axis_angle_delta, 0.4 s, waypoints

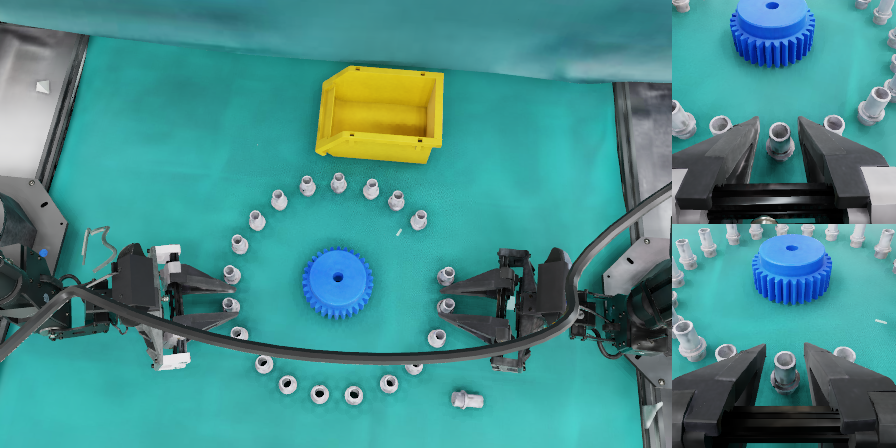R -21 -160 39, 8 95 -30, 100 -8 0, 27. L -49 130 40, 24 -89 -38, -96 -27 1, 28. Camera -214 -18 801, 36 2 -93, 10 -100 1

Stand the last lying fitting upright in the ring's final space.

right position: -1.1 -0.3 3.5; rotation: -0.30 -0.65 0.70 7.0; gripper: 2.8
left position: -0.1 0.3 1.0; rotation: 0.51 -0.79 -0.34 0.3; gripper: 2.8
